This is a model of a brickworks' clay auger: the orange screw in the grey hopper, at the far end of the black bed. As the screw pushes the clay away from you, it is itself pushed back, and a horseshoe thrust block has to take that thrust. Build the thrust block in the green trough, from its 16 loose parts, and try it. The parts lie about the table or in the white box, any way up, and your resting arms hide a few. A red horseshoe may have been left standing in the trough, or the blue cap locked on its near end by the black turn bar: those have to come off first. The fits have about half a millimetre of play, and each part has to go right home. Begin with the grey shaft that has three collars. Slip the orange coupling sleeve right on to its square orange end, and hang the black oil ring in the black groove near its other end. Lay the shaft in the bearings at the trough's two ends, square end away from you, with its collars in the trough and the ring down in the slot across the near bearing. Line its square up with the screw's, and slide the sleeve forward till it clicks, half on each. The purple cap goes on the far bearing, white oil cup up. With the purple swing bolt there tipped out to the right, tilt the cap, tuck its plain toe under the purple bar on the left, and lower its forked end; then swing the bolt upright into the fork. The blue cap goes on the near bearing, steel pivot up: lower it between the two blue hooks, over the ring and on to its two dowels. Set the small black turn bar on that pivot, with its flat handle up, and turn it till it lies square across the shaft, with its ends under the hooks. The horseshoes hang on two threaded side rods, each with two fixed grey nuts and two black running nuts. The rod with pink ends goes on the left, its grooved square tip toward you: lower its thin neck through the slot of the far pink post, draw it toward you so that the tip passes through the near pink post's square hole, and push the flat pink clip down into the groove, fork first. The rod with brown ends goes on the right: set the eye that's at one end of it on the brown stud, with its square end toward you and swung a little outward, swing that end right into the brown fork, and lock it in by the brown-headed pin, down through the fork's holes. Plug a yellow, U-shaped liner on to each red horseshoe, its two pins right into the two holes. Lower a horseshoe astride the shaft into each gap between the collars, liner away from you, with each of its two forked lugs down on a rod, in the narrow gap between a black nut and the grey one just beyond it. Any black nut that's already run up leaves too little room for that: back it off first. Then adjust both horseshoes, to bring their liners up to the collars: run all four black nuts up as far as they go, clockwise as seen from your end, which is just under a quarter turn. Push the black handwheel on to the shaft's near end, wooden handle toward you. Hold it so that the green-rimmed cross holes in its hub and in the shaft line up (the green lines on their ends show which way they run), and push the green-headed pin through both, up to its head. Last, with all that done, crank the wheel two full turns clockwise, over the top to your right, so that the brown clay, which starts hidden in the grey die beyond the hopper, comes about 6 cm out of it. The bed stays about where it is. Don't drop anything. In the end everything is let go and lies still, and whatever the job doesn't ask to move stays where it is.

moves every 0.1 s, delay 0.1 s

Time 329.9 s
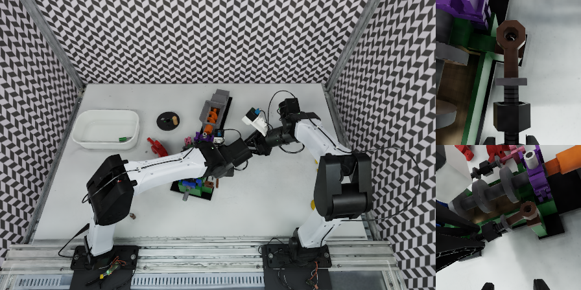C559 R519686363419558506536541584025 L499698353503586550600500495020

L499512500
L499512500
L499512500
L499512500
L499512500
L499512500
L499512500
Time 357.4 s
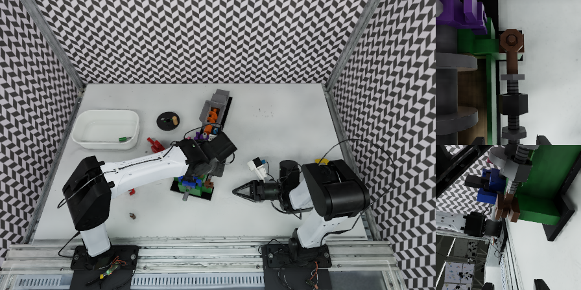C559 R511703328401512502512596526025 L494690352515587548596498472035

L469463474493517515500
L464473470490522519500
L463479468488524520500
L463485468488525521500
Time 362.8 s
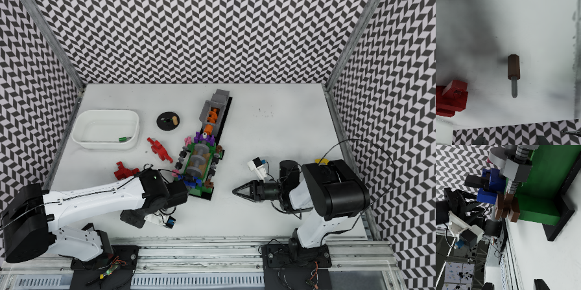C559 R511703328401512502512596526025 L430699311450585515468498405031

L496529505502499497500
L501525508503500495500
L503522508503501495500
L503518508503501496500
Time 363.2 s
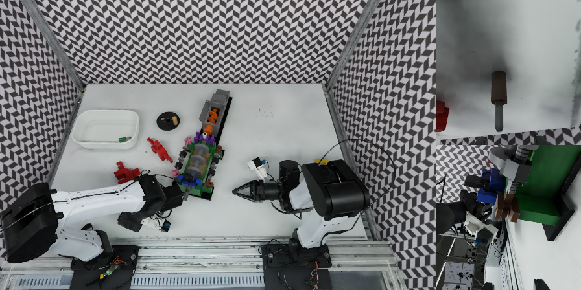C559 R511703328401512502512596526025 L426708310450586513470496405031

L504515508503501497500
L503513508503501497500
L503510508503501497500
L503509507503502498500
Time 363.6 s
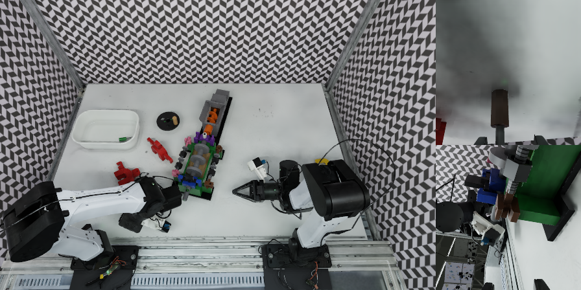C559 R511703328401512502512596526025 L426711310451586512470496405031

L503510507503502498500
L503511507503503498500
L503508507504502498500
L504504508504502498500
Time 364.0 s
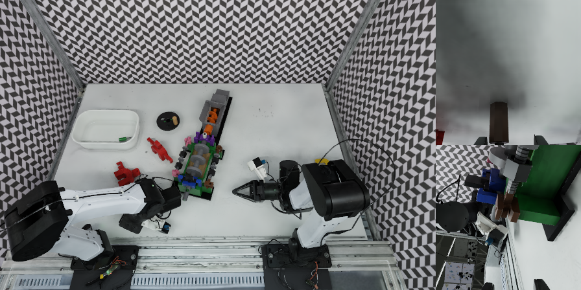C559 R511703328401512502512596526025 L426714310452587513469496405031

L504502507504501498500
L503501507503501499500
L502501506503501499500
L502501506503501499500
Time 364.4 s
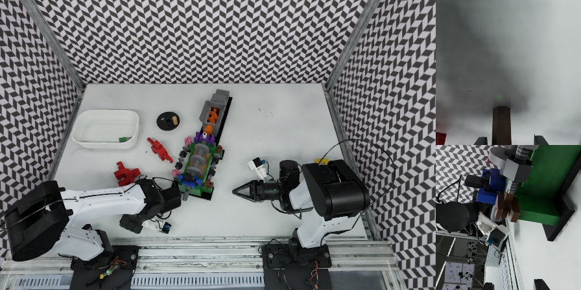C559 R511703328401512502512596526025 L426714311452587514468497405031

L502501505
L501501504
L500500502
hold
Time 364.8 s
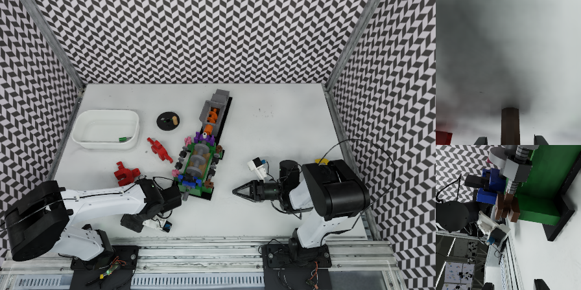C559 R511703328401512502512596526025 L427714312453587516468500405031

hold
L500500499500500500468
L500500499500500500468
L500500500500500500489
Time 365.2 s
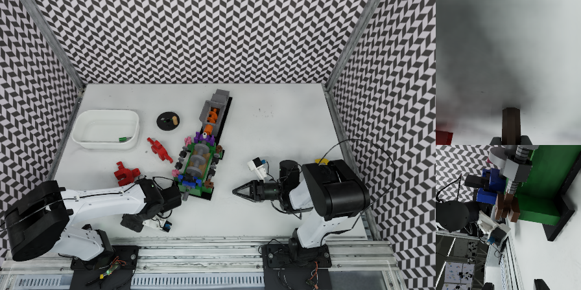C559 R511703328401512502512596526025 L427714312453587516467500405012

L500500500500500500489
L500500500500500500489
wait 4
R498488506504503499506 L501486500501500499490
R497477512509506499506 L502471501
R495467517511508499500 L509457503501500491490
R495465519509509499500 L515448505501500485490
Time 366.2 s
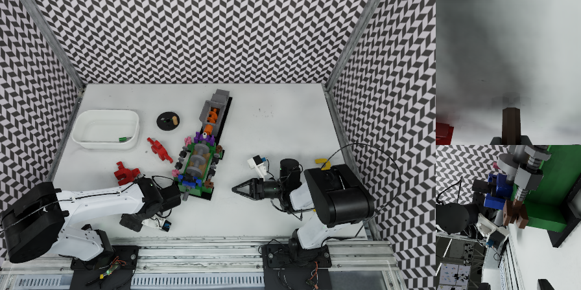C559 R510696331401511507513593534030 L429707314458589519467505406012

R496467518507509500500 L519448506500501480490
R498467518506509500500 L520451507499502479490
R499468516506509500500 L522457508499503477490
R500467515506509499500 L525461509500504475490
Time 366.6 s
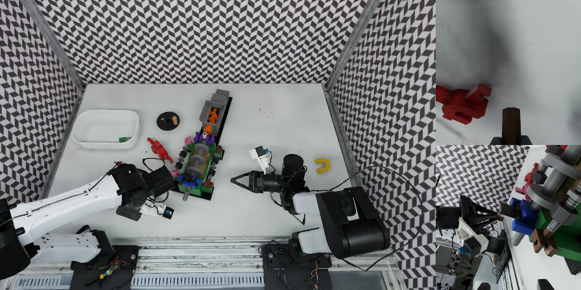C559 R509685335402510514515589543030 L435692319479595523470516406012

R500467514506509499500 L529465510501505474490
R501468515505509499500 L533466512502505472490
R501469514505509500500 L537468515503506470490
R501469514505509500500 L539468518504506468490
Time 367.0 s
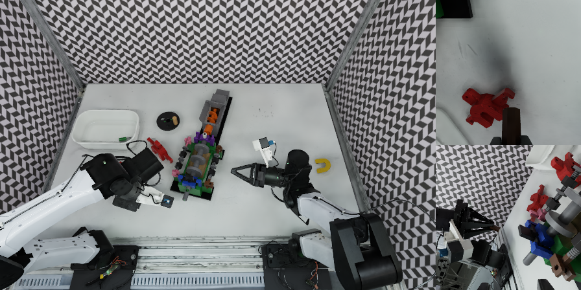C559 R509675337403508522518585549030 L441683322501597524473524407012

R498468514506509500500 L542467519506506467490
R497466516507509500500 L544466520507506466490
R494466517507509500500 L547467522508506465490
R492467518507510500500 L548468524509506464490
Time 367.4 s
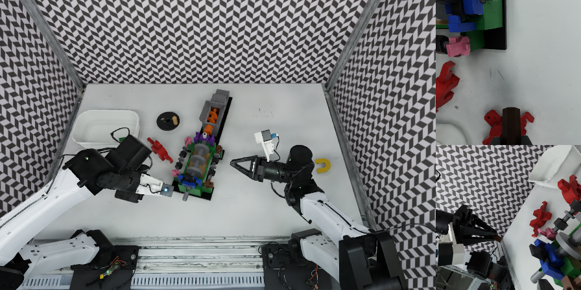C559 R508667340404506526520582554030 L447679326522594527478532408012

R488473520505509500500 L548467524509506463490
R486478523504509499500 L547468523508506463490
R486485520503507499500 L546468521508506464490
R486492514503505500500 L546466521509506464490
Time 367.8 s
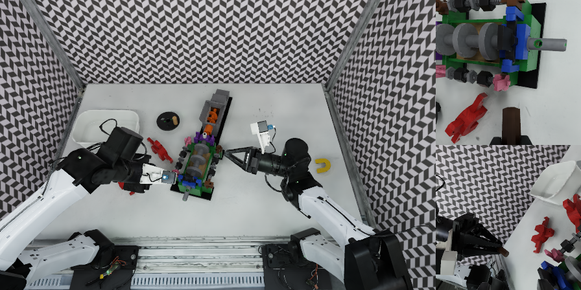C559 R502660344405505531522580556030 L457674333547583531488541409012

R492495509503504500500 L546467522509506464490
R497493508504503501500 L544467523509506463490
R501489507505504501500 L544467524509505463490
R501488506505503501500 L544466524508506463490
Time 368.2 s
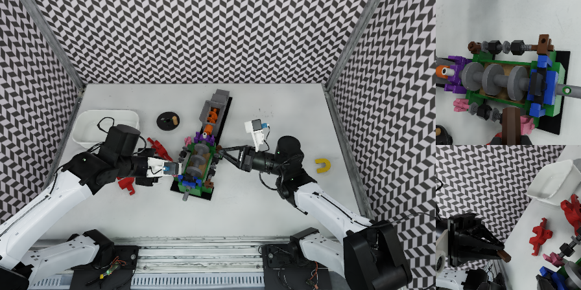C559 R500662345405507531524580554030 L466673338568566533498546411012

R501488506505503501500 L544464524509506463490
R501488505505502501500 L541461523510506464490
R500489504505502501500 L532462516510505471490
R500490503504501501500 L529460513510505473490
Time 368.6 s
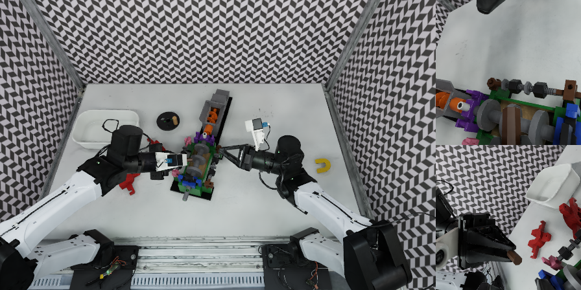C559 R500660346406506533525579556030 L476671345584544533510547412012

R500494501503501501500 L526462511510505474490
R500496500 L525467509509506476490
R500498499 L520471506508505481490
L516469505509504483490
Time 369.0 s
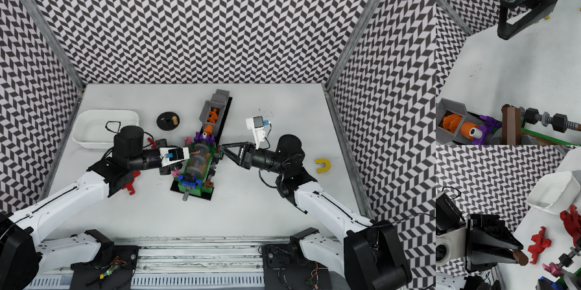C559 R500659347406505534525578557030 L480669348589531534517547413012

L514470505510504484490
L513475505509503485490
L512478506508503486490
L511477506508502486490
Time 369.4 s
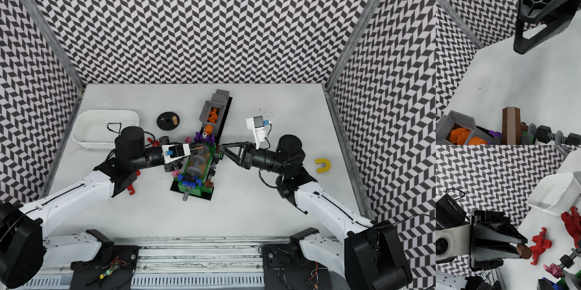C559 R500659346406504534524578558030 L483667351591521536522548415012

L510475505509502487490
L508476502508503489490
L507477499507503491490
L506480497506503493490
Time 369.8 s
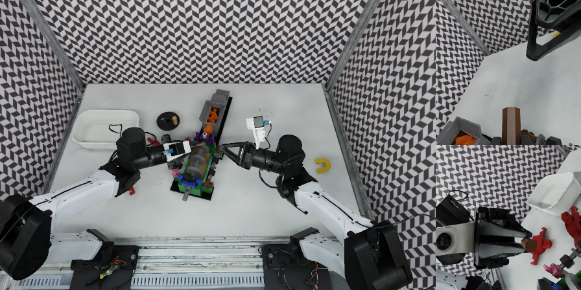C559 R500659346406504534524578558031 L484665353591515537526549417012

L505483497506503494490
L505485496505503494490
L505485497505503495490
L504487497504503496490
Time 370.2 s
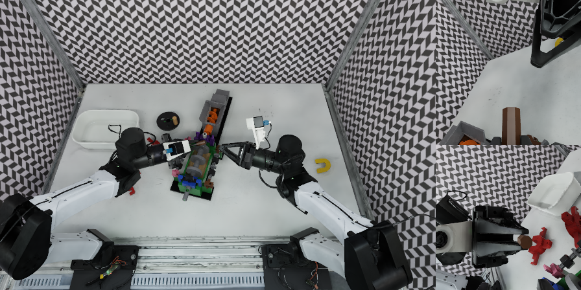C559 R500659346406504534524578558031 L484663352592512537526551418012

L503490498504503497490
L502492499503502498490
L501495500
L500497501
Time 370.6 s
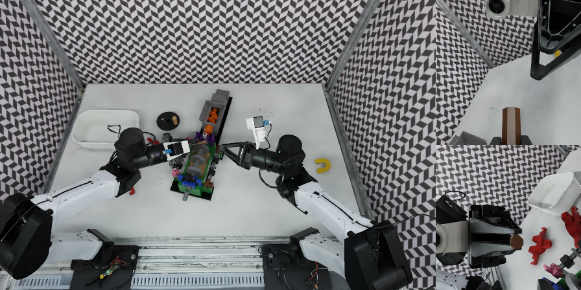C559 R500659346406504534524578558031 L485661352593509535525552419012

L500498501
hold
hold
hold
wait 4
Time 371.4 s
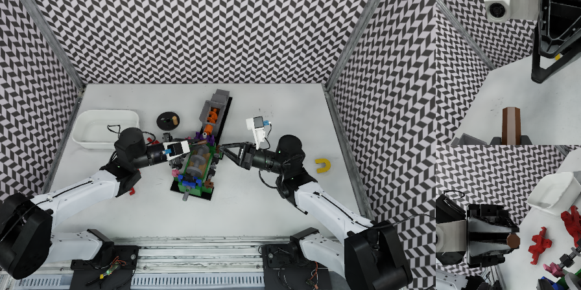C559 R500659346406504534524578558031 L485661352593508535525553419012

hold
hold
hold
R491500504
R482500508500500502500
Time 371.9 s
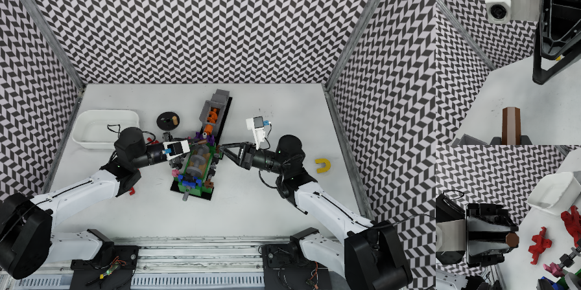C559 R499660346406505533524578558031 L485661352593509535525552419012

R483500509
R484496514
R485489515503503503500
R483487515503502503500
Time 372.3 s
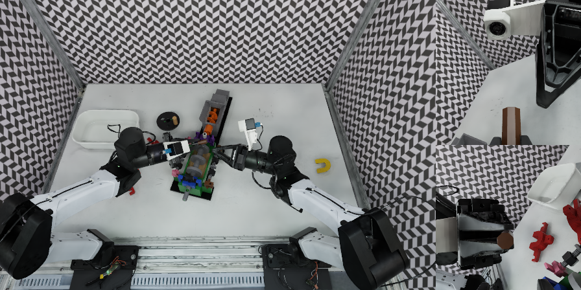C559 R494662347405506532523580556031 L485661352593509535525552419012

R488488513503502503500
R491488512503502502500
R491489511503502502500
R489489511503502502500
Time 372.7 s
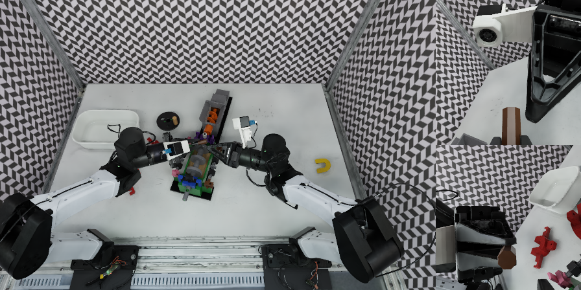C559 R490661349405504532523580556031 L485661352593509535525552419012

R490491511502502502500
R491492511502502502500
R491491510502502501500
R491491510
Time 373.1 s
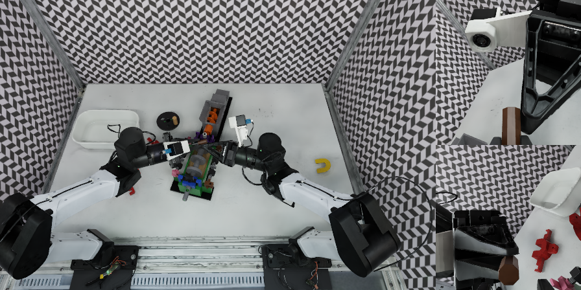C559 R488662349406504532523580556031 L485661352593509535525552419012

R494491509
R496493508
R498495508
R498495507
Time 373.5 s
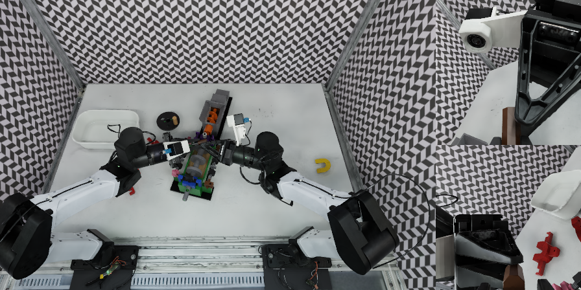C559 R487661350406504533523579556031 L485661352593509535525552419012

R498495507
R498495507
R498495506
R499496504
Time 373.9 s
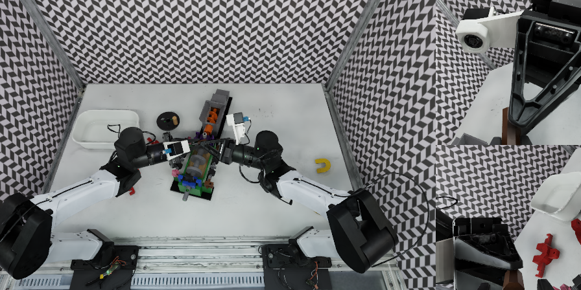C559 R486660351406503534523579557031 L485661352593509535525552419012

R500498502
hold
R500500500501500500469
R500500500501500500469
